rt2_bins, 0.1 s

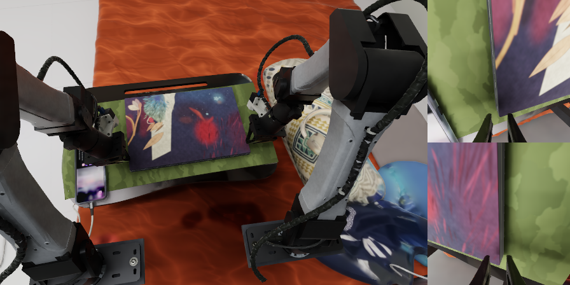R 286 -197 39, -2 35 -94, 6 -94 -35, 19. L 264 169 46, 2 -32 -95, 2 -95 32, 19. Camera -23 7 706, 42 -12 -90, -14 -99 7

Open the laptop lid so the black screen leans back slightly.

0 128 128 128 128 128 128 202 128 128 127 128 128 128 207
